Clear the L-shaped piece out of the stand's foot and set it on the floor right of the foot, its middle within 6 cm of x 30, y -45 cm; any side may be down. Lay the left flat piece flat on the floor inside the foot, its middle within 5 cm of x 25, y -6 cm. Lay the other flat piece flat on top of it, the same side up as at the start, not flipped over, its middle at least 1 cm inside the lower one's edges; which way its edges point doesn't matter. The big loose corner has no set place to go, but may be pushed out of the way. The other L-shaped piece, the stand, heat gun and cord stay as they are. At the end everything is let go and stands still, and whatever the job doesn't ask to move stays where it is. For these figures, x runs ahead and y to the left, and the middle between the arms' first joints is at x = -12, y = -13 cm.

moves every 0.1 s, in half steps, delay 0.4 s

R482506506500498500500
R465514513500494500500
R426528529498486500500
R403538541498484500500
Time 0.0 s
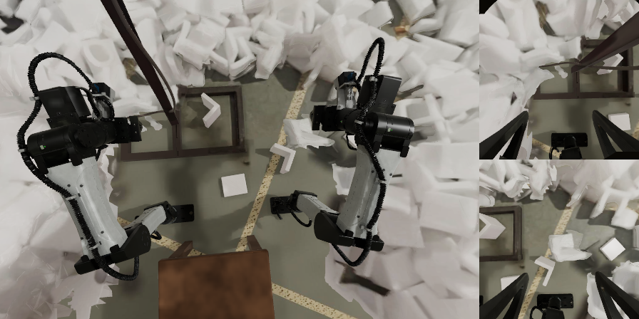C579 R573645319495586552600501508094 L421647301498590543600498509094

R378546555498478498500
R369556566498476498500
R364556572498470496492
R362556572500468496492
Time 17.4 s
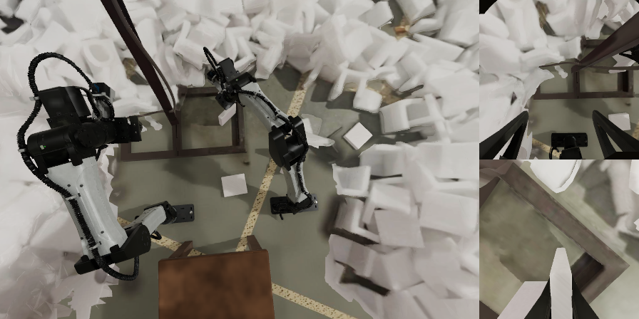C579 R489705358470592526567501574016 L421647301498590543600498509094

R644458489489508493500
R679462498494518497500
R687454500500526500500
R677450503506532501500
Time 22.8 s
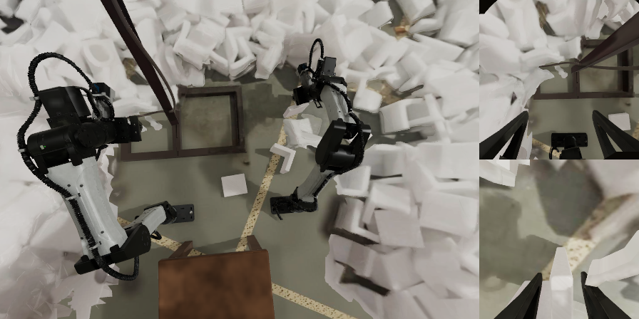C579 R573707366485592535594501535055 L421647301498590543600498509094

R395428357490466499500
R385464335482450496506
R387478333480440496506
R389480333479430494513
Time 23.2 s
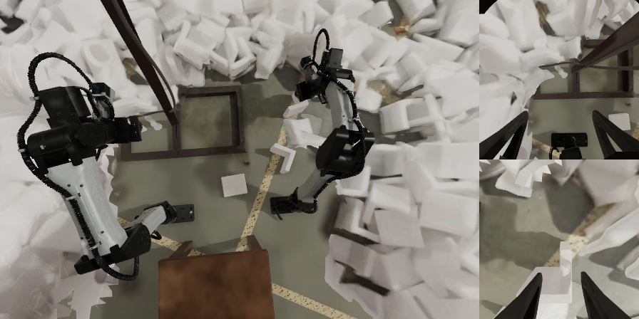C579 R571693362485592536593501537055 L421647301498590543600498509094

R391476333481424492510
R393476329481418490515
R397478326479416486510
R402482324478416482515
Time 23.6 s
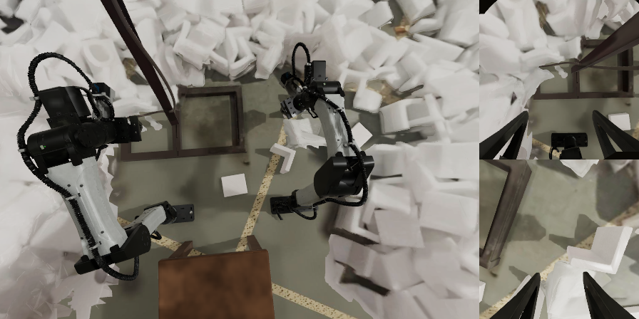C579 R552689340479595525581503559062 L421647301498590543600498509094

R410484325480418480510
R423486328484424477510
R433484335490430475505
R442486346494440474500
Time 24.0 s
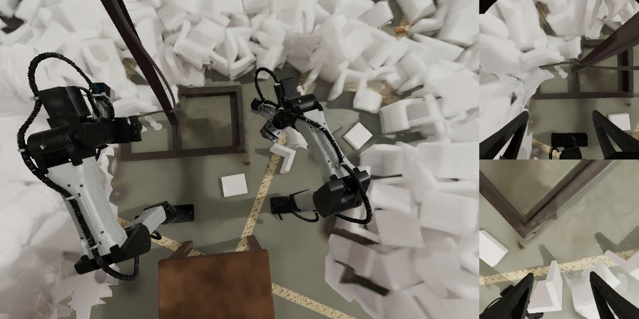C579 R530689316476597507549506587081 L421647301498590543600498509094

R449488358498448474500
R462512385500464476500
R468536408502474478500
R483562443504490482500
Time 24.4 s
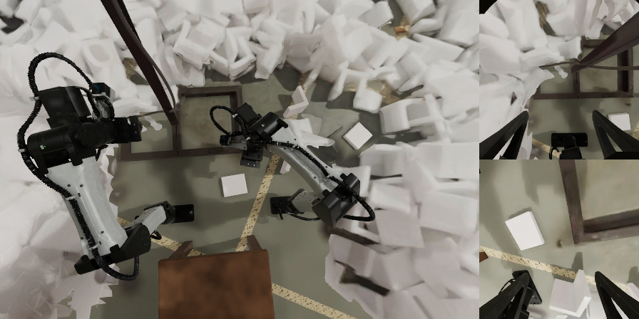C579 R510689289484598490506511599093 L421647301498590543600498509094

R491582467507498487500
R499580488507504491500
R496568500510506497500
R493548507510506501500
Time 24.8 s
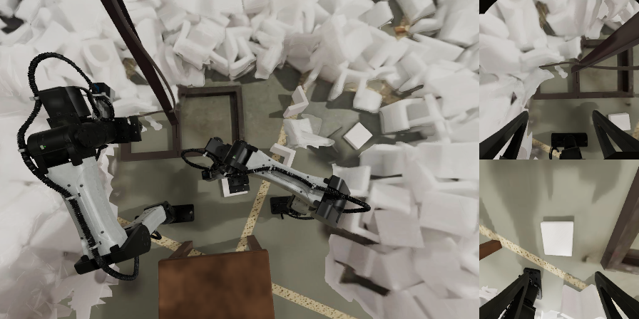C579 R501693267495598483480516597093 L421647301498590543600498509094

R497534506510504501500
R499518506510502499500
R502508504508502497500
R504502502508502495500
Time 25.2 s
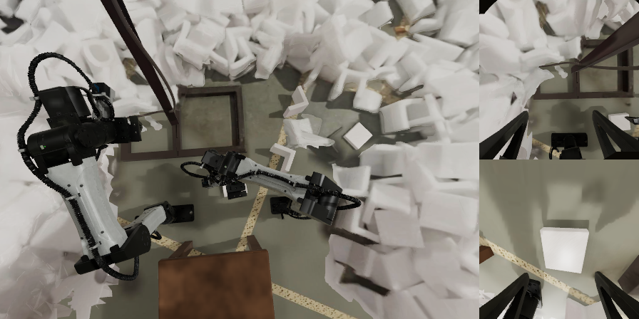C579 R500706264499598482480518596093 L421647301498590543600498509094

R508500501507502493500
R512500499507502493500
R512498501507502493500
R512498501507502493500
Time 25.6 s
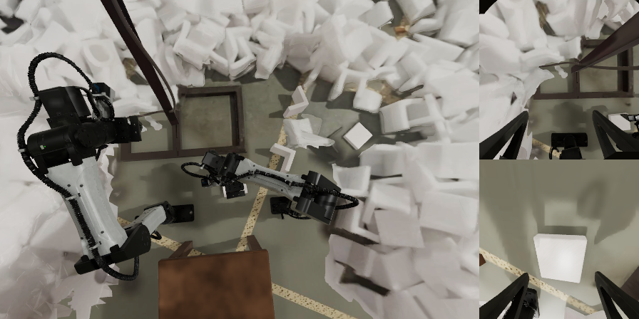C579 R499709264497599483480516597093 L421647301498590543600498509094

R514498499507502493500
R514498499507502493500
R514498499505502492500
R512496501505502494500
R512496501505502494500
R512496501507502493500
R514496501507502493500
R514496501507502493500
R512496501505502494500
R512496501505502494500
R512496501505502494500
R512496501507502493500
R514496501507502493500
R512496501505502494500
R512496499505502494500
R512496499503502494500
R512496499503502494500
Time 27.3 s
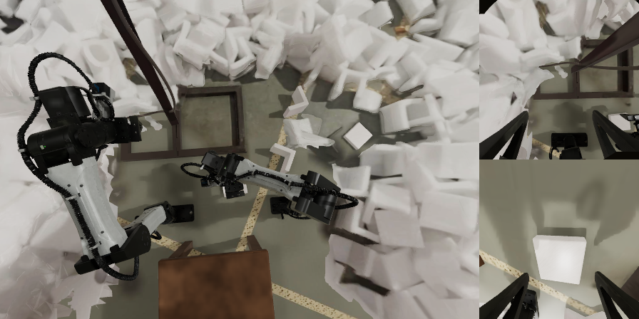C579 R498710264497599484480515597093 L421647301498590543600498509094

R512496499503502494500
R512510503503502494500
R515524507503500494500
R514530505503500494500
R512532505504500496500
R506522501506500497500
R506518497506500497500
R507514489508500497500
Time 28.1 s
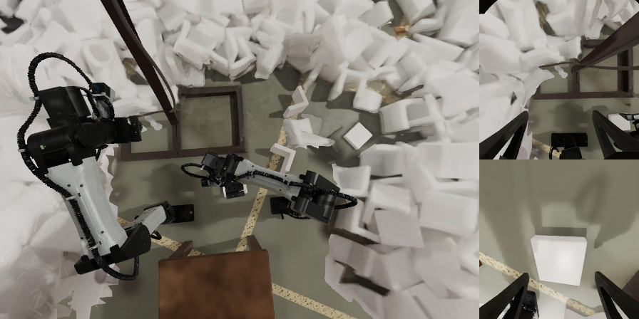C579 R499712264498599484480515597093 L421647301498590543600498509094

R509514485510500497500
R509516487514500499500
R508514495520502500500
R505508508524504504500
